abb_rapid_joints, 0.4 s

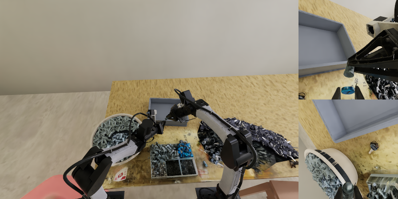R joints 20 110 97 -49 -27 62, 414 -75 183, 24 58 -78, -49 -62 -62, 12. L joints -41 100 56 25 5 -37, 379 -35 181, 67 -67 -32, -42 -69 59, 16. Camera -59 49 896, 66 0 -75, -3 -100 -2
T_ROB_R: MoveAbsJ [19.9,109.7,97.3,-49.1,-27.3,62.3], vmax, fine, tool0;
T_ROB_R: g_MoveTo 12.2;
T_ROB_L: MoveAbsJ [-41.0,99.8,55.9,24.7,4.6,-36.8], vmax, fine, tool0;
T_ROB_L: g_MoveTo 16.2;

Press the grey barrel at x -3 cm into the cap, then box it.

T_ROB_R: MoveAbsJ [18.5,114.2,103.6,-55.2,-32.4,56.2], vmax, fine, tool0;
T_ROB_R: g_MoveTo 8.4;
T_ROB_L: MoveAbsJ [-41.2,101.1,57.1,25.0,4.4,-36.9], vmax, fine, tool0;
T_ROB_L: g_MoveTo 12.9;
